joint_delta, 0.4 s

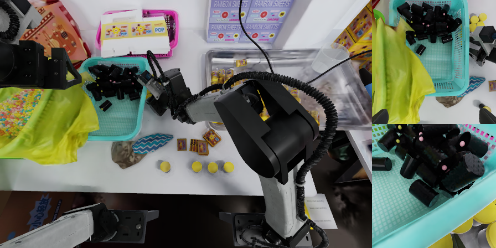R joints 37 127 72 22 -18 -11, 420 153 39, 45 73 -51, 85 -52 -1, 37. L joints 14 78 98 -83 7 12, 281 278 304, 47 0 -88, 0 -100 0, 94. Camera 57 0 554, 44 2 -90, 2 -100 -2

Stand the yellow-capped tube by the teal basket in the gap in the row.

R499500499496497500499
